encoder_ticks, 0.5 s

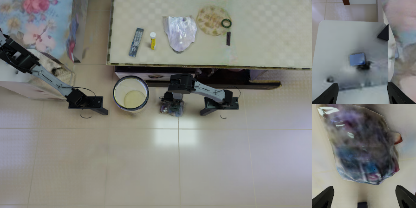R joints 78 160 57 13 0 -2, 54 -171 127, 0 -2 -100, 99 -17 0, 92. L joints 52 130 120 -53 -21 -33, 292 898 549, -1 56 -83, 100 1 -1, 73. Camera -222 -12 1409, 21 0 -98, 1 -100 0
2938,3872,2694,2192,2049,2025,92,2638,3525,3415,1449,1810,1668,73

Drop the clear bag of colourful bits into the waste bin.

2938,3872,2694,2192,2049,2025,92,2664,3597,3456,1462,1785,1623,74
